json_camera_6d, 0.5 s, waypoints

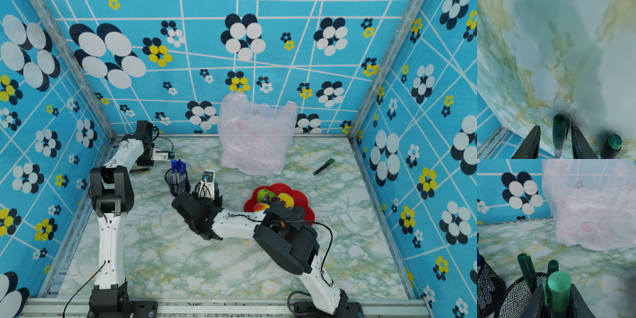R -91 94 896, 15 -55 82, 99 15 -8, 22. L -405 3 1119, -25 27 93, 4 96 -26, 30. Camera 885, -1 -63 -77
{"right": {"position": [-0.091, 0.094, 0.896], "rotation": [0.076, -0.821, -0.565, 0.986, 0.146, -0.079], "gripper": 0.022}, "left": {"position": [-0.405, 0.003, 1.119], "rotation": [0.966, 0.027, 0.257, 0.044, 0.963, -0.265], "gripper": 0.030}}

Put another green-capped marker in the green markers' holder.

{"right": {"position": [-0.095, 0.108, 0.897], "rotation": [0.061, -0.843, -0.534, 0.989, 0.125, -0.085], "gripper": 0.037}, "left": {"position": [-0.407, 0.031, 1.135], "rotation": [0.969, 0.038, 0.244, 0.047, 0.942, -0.331], "gripper": 0.000}}
